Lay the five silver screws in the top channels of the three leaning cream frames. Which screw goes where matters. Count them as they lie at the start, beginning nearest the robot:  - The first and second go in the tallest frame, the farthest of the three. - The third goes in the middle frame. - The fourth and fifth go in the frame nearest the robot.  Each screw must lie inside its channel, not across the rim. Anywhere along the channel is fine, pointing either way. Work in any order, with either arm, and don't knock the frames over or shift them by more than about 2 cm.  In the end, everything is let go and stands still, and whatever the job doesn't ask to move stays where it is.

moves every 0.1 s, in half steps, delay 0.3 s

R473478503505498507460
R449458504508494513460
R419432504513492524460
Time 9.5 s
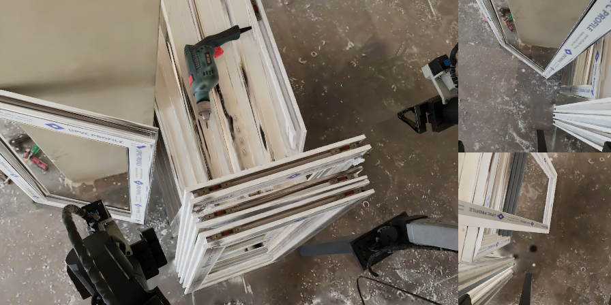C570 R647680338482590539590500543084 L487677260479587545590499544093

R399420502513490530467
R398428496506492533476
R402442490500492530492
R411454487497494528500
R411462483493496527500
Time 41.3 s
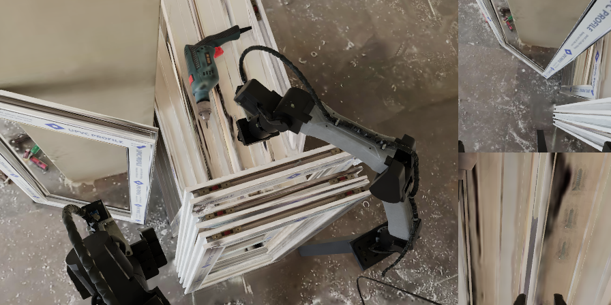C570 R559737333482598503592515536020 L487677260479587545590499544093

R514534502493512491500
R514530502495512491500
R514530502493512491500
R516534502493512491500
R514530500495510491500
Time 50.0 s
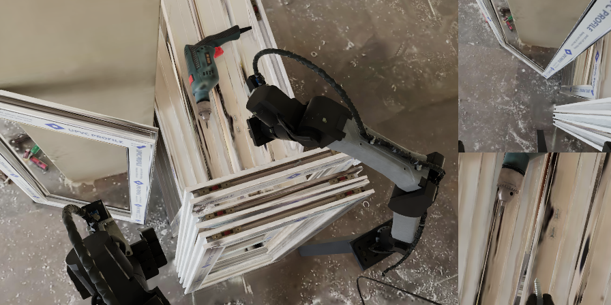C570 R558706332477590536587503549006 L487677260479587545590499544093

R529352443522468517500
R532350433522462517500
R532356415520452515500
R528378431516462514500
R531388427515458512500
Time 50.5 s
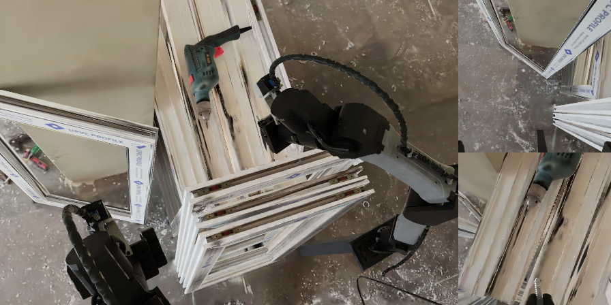C570 R559688324466586539577502563006 L487677260479587545590499544093

R531406423513456508500
R531414409513448506500
R530420401512442503500
R532424403511442505500
R531438409510442501500
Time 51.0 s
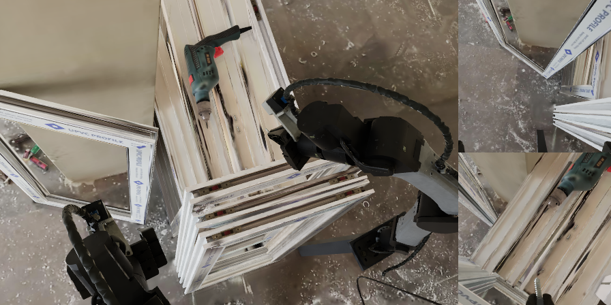C570 R560677309455583532555498583006 L487677260479587545590499544093

R529452411510442499500
R528466417509442495500
R528474421509444495500
R528486431509444491500
R526498437510446487500
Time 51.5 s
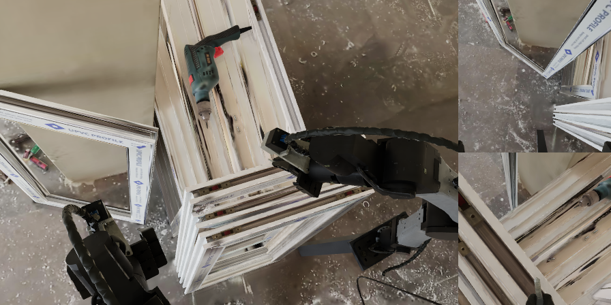C570 R560675296452585521528492596006 L487677260479587545590499544093

R527514447510446483500
R521530456513448479500
R518542470511454477500
R514538482511462479500
R514530488508468483500
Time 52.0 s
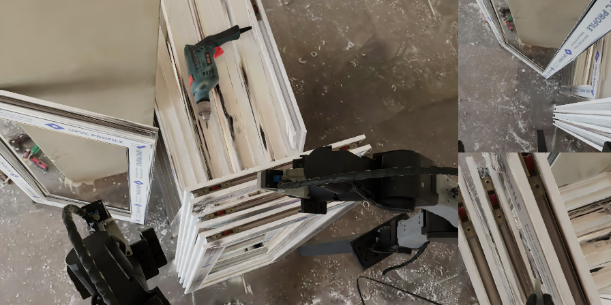C570 R562680286458590511497486599006 L487677260479587545590499544093

R516516488507474489500
R516506488503482492500
R513502490501488494500
R511500489500492496500
R511500489500494496500
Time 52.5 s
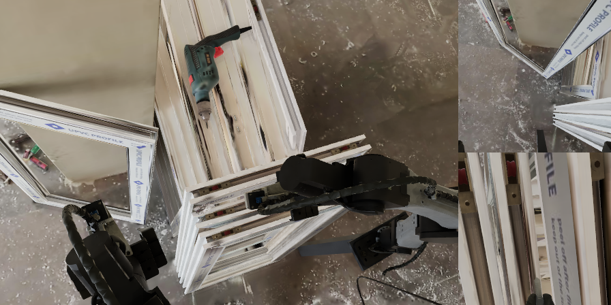C570 R562690286468594510478483596006 L487677260479587545590499544093

R511498489500494498500
R511498489498494498500
R511498489
R509492489
R511488489
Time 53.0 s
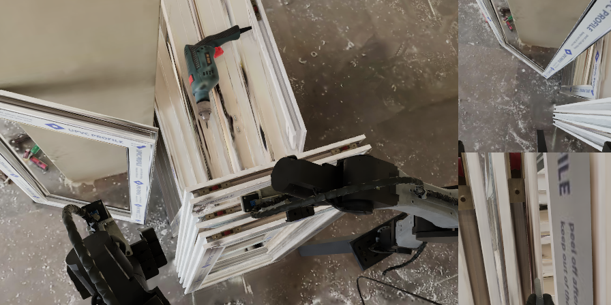C570 R562693286472596509476484596006 L487677260479587545590499544093

R509482489
R509482489
R507480489
R507480489
R507480489
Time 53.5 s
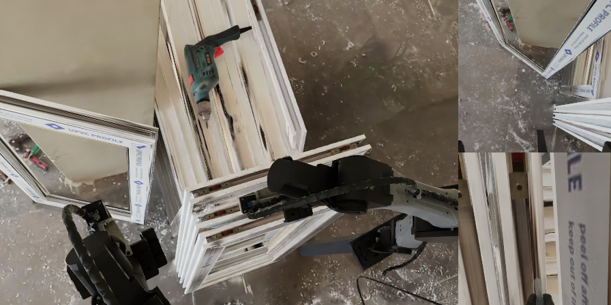C570 R562695286474596509475485596006 L487677260479587545590499544093

R507480489
R507480489
R507480489
R507480489
R509480491
R507480491
R507480491
R507478493
R507478493
R507486493500498502500
R505494493
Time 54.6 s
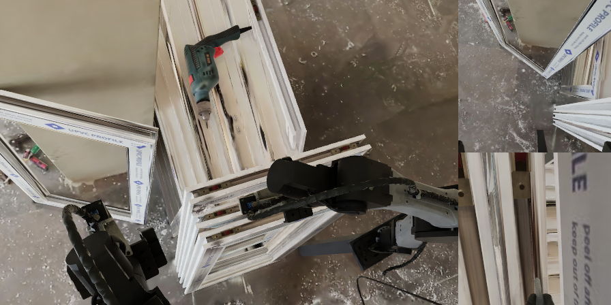C570 R562695285475596508474485595006 L487677260479587545590499544093

R505500493502498500500
R505498495
R502496496502500500500
R500498498
R500504500502500500500
R500506500
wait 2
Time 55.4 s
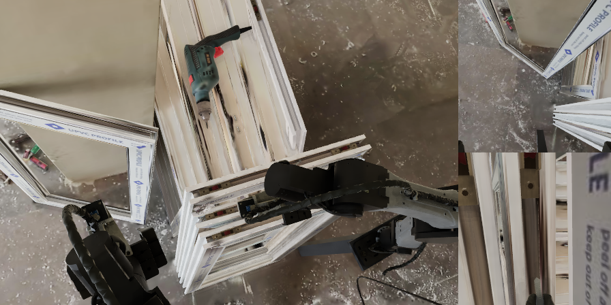C570 R562697284477597508473486595006 L487677260479587545590499544093

R500492500
R502492500
R502494500
R502494498
R502492498
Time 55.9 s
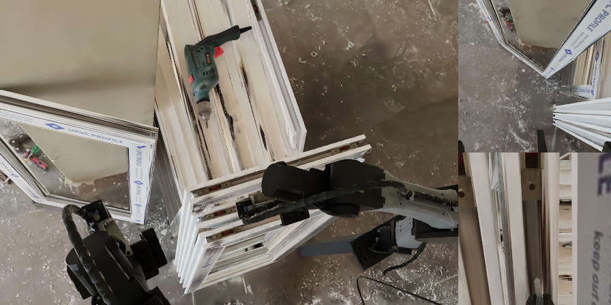C570 R562699284477597508473486595006 L487677260479587545590499544093

R502492498
R502492500
R502492500
R502492500
R502492500
R502492500
R502492500502502500514
R502492500502502500510
R502492500502500500505
R504494497
R504494498
R504494498
R504494498
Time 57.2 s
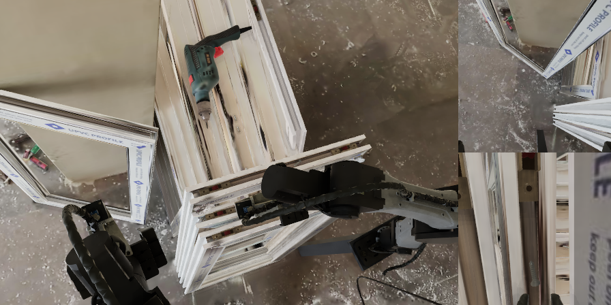C570 R562698284477597510473484595016 L487677260479587545590499544093

R504494498
R504494498
R504494498
R502496498
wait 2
R497466494494506513506
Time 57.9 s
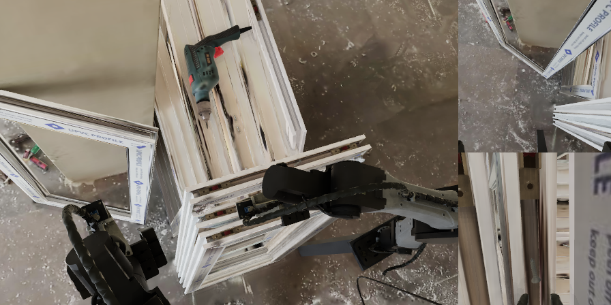C570 R562698284477597510473484595016 L487677260479587545590499544093

R495434489491510525506
R495402487488518537500
R499376488484522546500
R506368501482530550500
R506374515482534550500
R506400537483542542500
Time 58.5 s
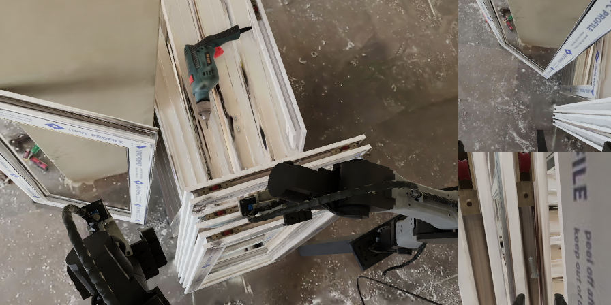C570 R561690283468594508480485597021 L487677260479587545590499544093

R501420557484548536500
R499444572486552531500
R498456580488554529500
R499468591491556525500
R499478595491558521500
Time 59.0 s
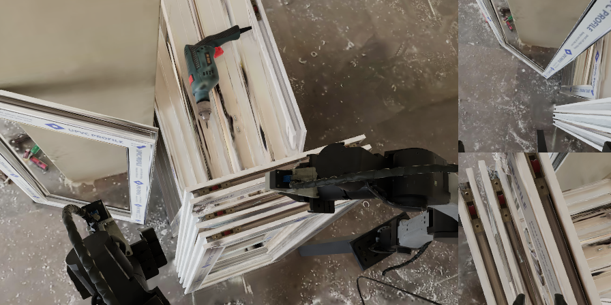C570 R563674289451586511506491599021 L487677260479587545590499544093

R496496598492558517500
R490512598492556515500
R485516577493544511500
R479536574491540507500
R473548573489538505500
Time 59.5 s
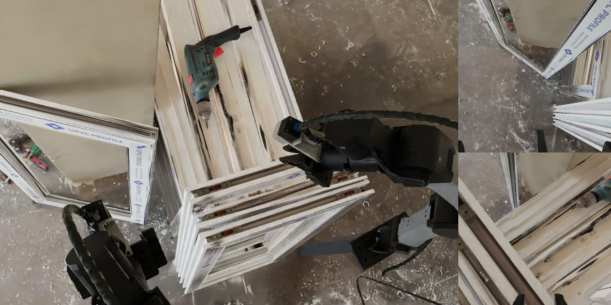C570 R564672305449583523538498592021 L487677260479587545590499544093

R473552573489538505500
R473564573490538503500
R472572567488536501500
R470578565488534501500
R475558553492528503500
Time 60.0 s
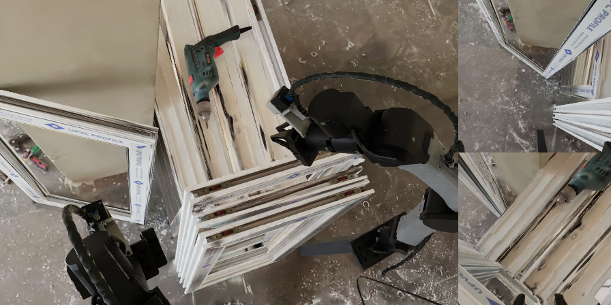C570 R561680317455585527557504582021 L487677260479587545590499544093

R478564548492526501500
R478566546490526503500
R476580549488528501500
R481570544490522501500
R481574540488522499500
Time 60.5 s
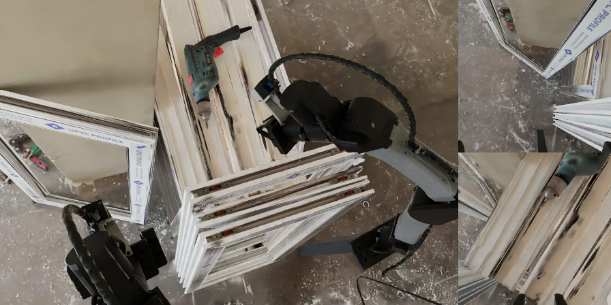C570 R558692324461588527569509572021 L487677260479587545590499544093

R484576536488522501500
R481586538486524500500
R486572533488520501500
R490576531486520498500
R492580531486520498500
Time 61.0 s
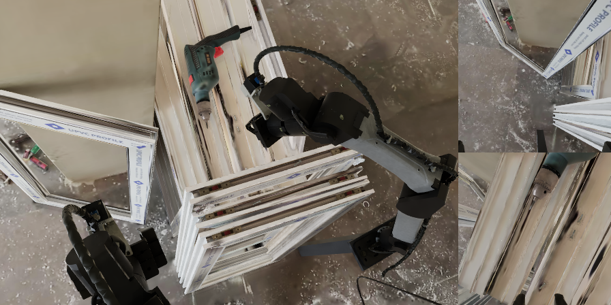C570 R556707330468591525578511562021 L487677260479587545590499544093

R496592534484522498500
R499582528486518496500
R503584527486520496500
R507582527486520496500
R511588529484522496500
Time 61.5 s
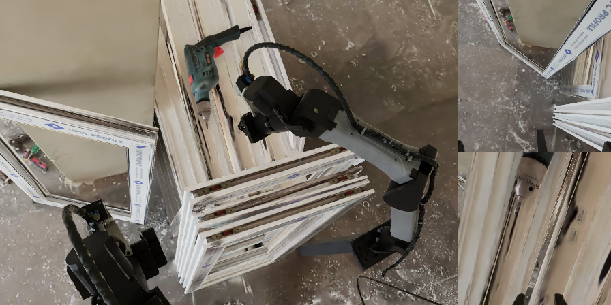C570 R555721335474594520584513552021 L487677260479587545590499544093

R511580527487520494500
R513574526489518495500
R514562520491516495500
R514554518490516497500
R514552516492514497500
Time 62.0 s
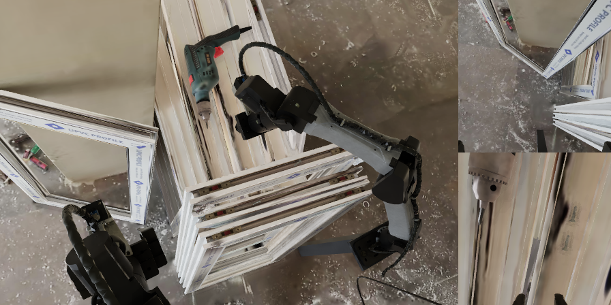C570 R557734339480597515590512542021 L487677260479587545590499544093

R514550514492512497500
R514546514493510495500
R510542513494510497500
R511540511494510497500
R511536511494510497500
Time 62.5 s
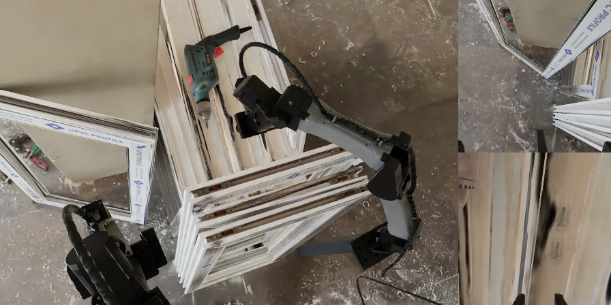C570 R559739340482598513592512536021 L487677260479587545590499544093

R513536512494508497500
R511534509494508497500
R509530509496506498500
R507526507496506498500
R507524505
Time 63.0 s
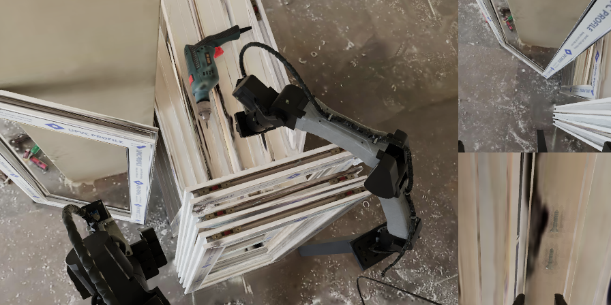C570 R560743341484598511594512533021 L487677260479587545590499544093

R507524505
R507522507
R507522505
R507520505
R507522507
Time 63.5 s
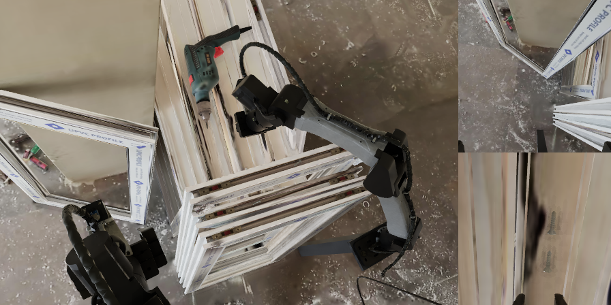C570 R560743341484598511594512533021 L487677260479587545590499544093

R507522507
R507522505
R507520505
R507520505
R507520507
R507520507
R507532505
R507542505
R509542505
R509544505498504500500
R505542507
R505542507
R503528508
R503530508
R505534507498504502500
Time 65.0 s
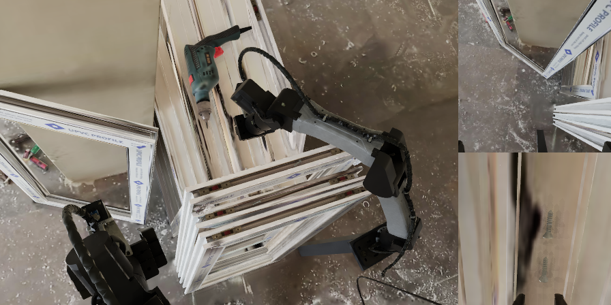C570 R561748341485598511594511533021 L487677260479587545590499544093

R507538505
R507538505
R507530507
R505524509
R509524507
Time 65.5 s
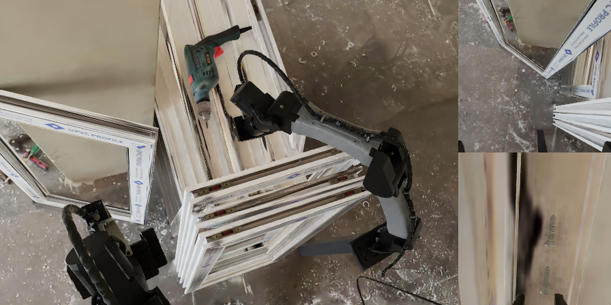C570 R560751341483598511594512533021 L487677260479587545590499544093

R509524505
R511524505
R512524503
R512524503
R510522503
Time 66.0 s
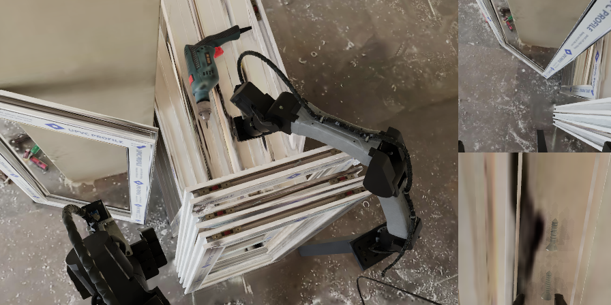C570 R560751341482598511594513533021 L487677260479587545590499544093

R509520505
R509520505
R509520505
R509520505
R509520505
R507520505
R508518503
R508518503
R508518503
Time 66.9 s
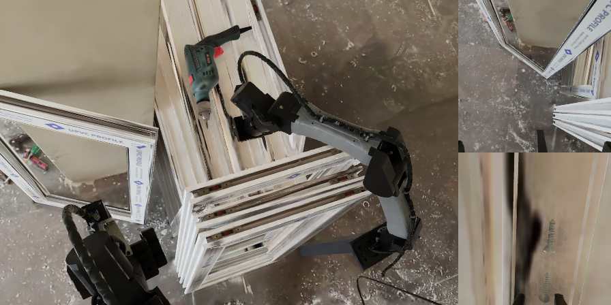C570 R560752341482598511594513532021 L487677260479587545590499544093

R508518503
R508518503
R508518503
R508518503
R508518503
R508518503
R508518503500502498495
R508518503500502498495
R508518503500502498494
R504518500500500498494
R504518500500500498494
R502518500500500498495
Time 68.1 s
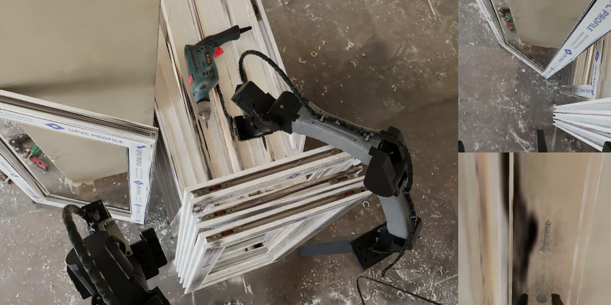C570 R561752342482598510594514531015 L487677260479587545590499544093

R502518498500500498495
R502516498500500498495
R502516496500500498495
R504516497498500496495
R504516497498500496495
